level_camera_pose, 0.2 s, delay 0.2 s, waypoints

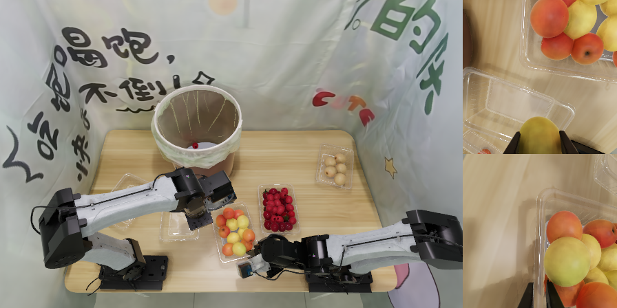R 68 861 190, -62 76 20, -25 -44 86, 13. L -90 780 285, -2 99 14, 37 14 -92, 33. Camera 898, 1 84 54, 100 -1 0
R517715297438576520475456586013 L477695321498599514537514408033

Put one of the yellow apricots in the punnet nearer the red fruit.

R518716297438576520474457586010 L465697333503595532532530410028
